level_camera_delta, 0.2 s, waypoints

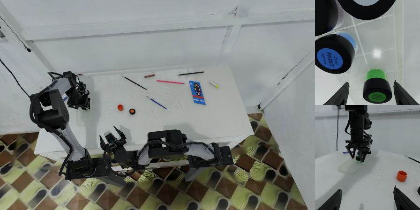R -266 860 311, -57 1 82, 82 -2 57, 75. L -455 929 492, 0 100 -4, 100 0 -3, 63. Camera 959, -2 88 48, 100 2 0

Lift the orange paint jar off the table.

R500500500500500500501 L509475505503502499501
